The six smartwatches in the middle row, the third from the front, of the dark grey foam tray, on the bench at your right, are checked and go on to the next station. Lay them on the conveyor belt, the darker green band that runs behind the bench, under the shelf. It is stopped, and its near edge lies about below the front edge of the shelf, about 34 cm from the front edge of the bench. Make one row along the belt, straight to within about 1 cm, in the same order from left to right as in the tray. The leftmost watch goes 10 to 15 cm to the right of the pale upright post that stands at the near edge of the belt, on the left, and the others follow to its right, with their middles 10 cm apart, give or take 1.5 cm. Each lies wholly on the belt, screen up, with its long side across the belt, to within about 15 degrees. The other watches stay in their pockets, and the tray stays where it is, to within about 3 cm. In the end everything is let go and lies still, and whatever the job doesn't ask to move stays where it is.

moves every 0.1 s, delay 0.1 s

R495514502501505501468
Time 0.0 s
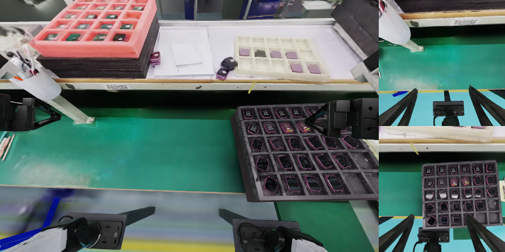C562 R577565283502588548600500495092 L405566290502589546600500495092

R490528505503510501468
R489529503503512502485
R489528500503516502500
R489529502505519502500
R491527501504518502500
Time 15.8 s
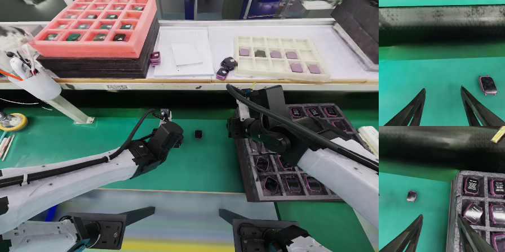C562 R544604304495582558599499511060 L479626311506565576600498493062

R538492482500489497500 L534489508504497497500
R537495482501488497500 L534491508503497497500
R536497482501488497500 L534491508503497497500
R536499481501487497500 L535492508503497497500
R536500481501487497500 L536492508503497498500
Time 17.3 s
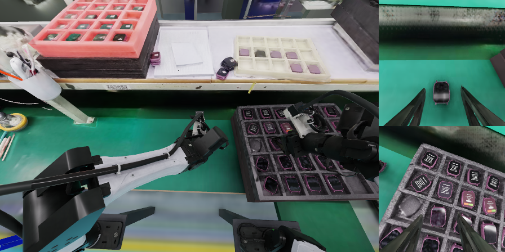C562 R578607293490582556594490532060 L508630312507563577600495495062

R499513495497499504500 L503503505501499501500
R500513495496500504500 L503502504501499501500
R500510496497500503500 L503500504
R500507496 L503498504
R500504496 L504496505
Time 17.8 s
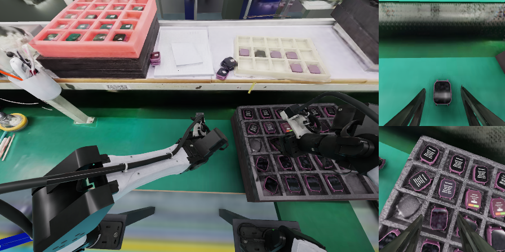C562 R578610293487584553594493533060 L507633312506564577600497495062

R500503496 L504495505
R500503496 L504495505
R499503496 L504495505
R499503497 L503495504
R499501498 L502496503
L501498501
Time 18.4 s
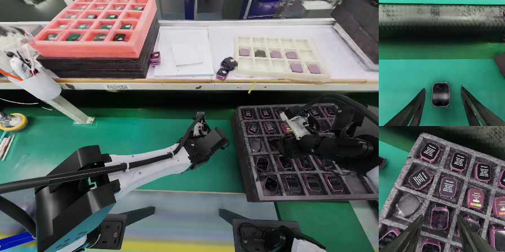C562 R578611292486584552594495533060 L508632313506563578600496496062

hold
hold
hold
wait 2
R501500499500504500485 L500507500498501501490
R502501500500509501485 L500513499498502502490
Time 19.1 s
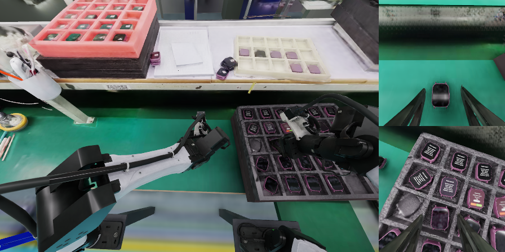C562 R578612292486584552594495533056 L508632313505563578600497496059

R502503500499509501492 L499518499497502503495
R503504501498507501500 L498519498497502504500
R503503501498505500500 L499513499497502502500
R502505501498504500500 L499511499498502502500
R502507501497503500500 L499510499498502502500
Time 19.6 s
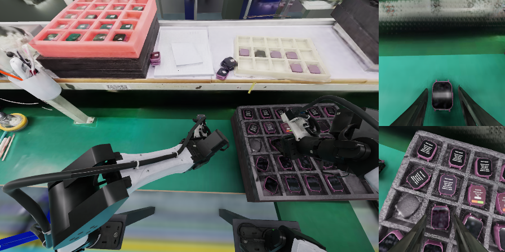C562 R579613292487584552596497528046 L508638313503565576600500496053

R502508501497503500500 L499510499498502502500
R502510502496503501500 L499507499
R502512502495503501500 L500504500
R502511502496502501500 L500502500
R501510501496502500500 L500502500
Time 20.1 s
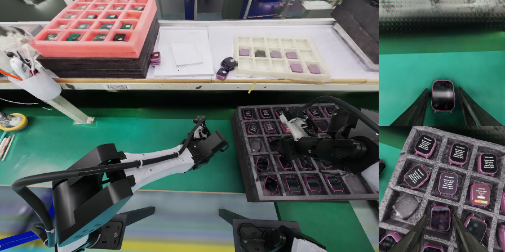C562 R579615291486586550596499528046 L507640312502565576600502496053

R499509501497502500500 L500502500
R499508501497502500500 L500502500
R500507501497502500500 L500502500
R501505502498502500500 L499502499
R501505502498502500500 L499502499
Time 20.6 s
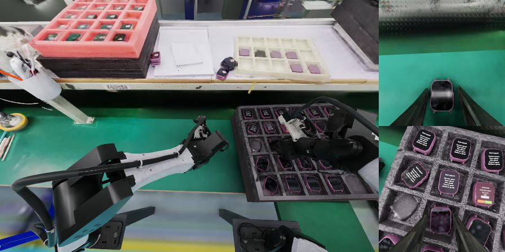C562 R579616291486586548596500527046 L508640312503566575600502495052

R501504502498502499500 L499502499
R501504502498502499500 L499502499
R501504501 L499502499
R501503501 L499502499
R501501501 L499502499
